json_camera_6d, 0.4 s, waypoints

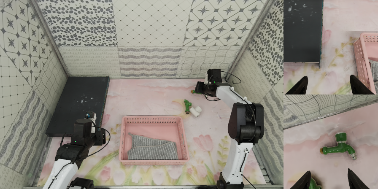R 373 -32 1033, 0 -1 100, 97 26 0, 61. L -218 184 802, 5 -7 100, 100 -4 -6, 69. Camera 886, 1 -63 -78
{"right": {"position": [0.373, -0.032, 1.033], "rotation": [0.256, -0.967, -0.008, 0.967, 0.256, -0.002], "gripper": 0.061}, "left": {"position": [-0.218, 0.184, 0.802], "rotation": [-0.048, -0.996, -0.069, 0.997, -0.044, -0.058], "gripper": 0.069}}

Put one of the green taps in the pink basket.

{"right": {"position": [0.399, -0.060, 1.089], "rotation": [0.287, -0.958, 0.009, 0.958, 0.287, 0.012], "gripper": 0.062}, "left": {"position": [-0.218, 0.183, 0.802], "rotation": [-0.049, -0.996, -0.070, 0.997, -0.045, -0.056], "gripper": 0.071}}
